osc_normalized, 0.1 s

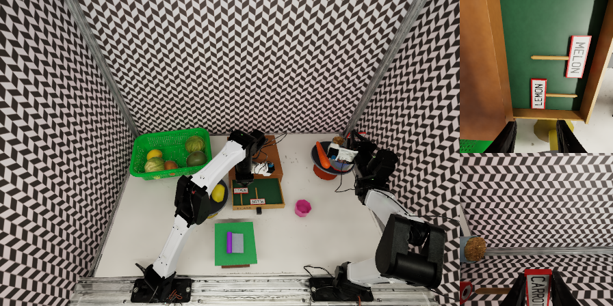R 451 -394 287, 100 1 0, 0 -1 100, 25. L 368 10 134, 4 -4 -100, -100 -5 -4, 41. Camera -111 55 892, 63 1 -77, 0 -100 -2

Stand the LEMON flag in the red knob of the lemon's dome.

[-0.001, 0.000, -0.003, 0.000, 0.000, 0.000, 1.00, -0.001, -0.002, 0.000, 0.000, 0.000, 0.000, 0.13]
